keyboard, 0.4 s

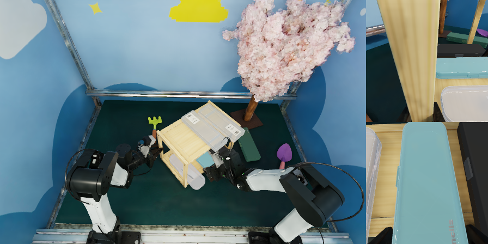R 147 842 442, -43 69 59, 81 1 58, 80. L -95 772 492, 77 16 62, 63 -1 -78, 18. Camera 877, 1 77 64, 100 -1 0

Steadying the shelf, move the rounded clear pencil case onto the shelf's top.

R> d1 r2 s2 x1 L> x18
